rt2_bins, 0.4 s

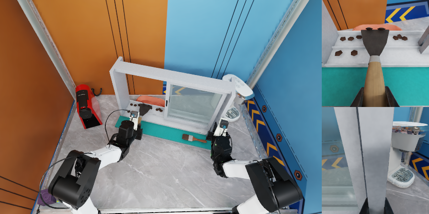R 411 -279 162, 96 -27 -10, -27 -96 0, 17. L 448 141 109, 84 -24 -48, -28 -96 -1, 27. Camera -54 52 901, 62 -4 -78, -3 -100 3

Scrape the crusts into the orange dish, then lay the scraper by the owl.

0 128 128 128 128 128 128 255 147 123 120 134 147 129 255
